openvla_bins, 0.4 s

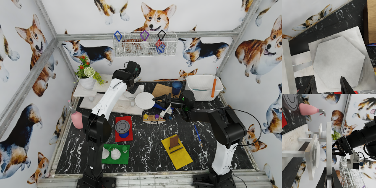R 79 36 843, -99 -14 9, 1 -60 -80, 7. L -72 -43 893, -5 10 99, 87 49 -1, 44. Camera 884, -1 -65 -76

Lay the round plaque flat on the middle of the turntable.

97 149 124 126 118 114 0 128 128 128 128 128 128 122
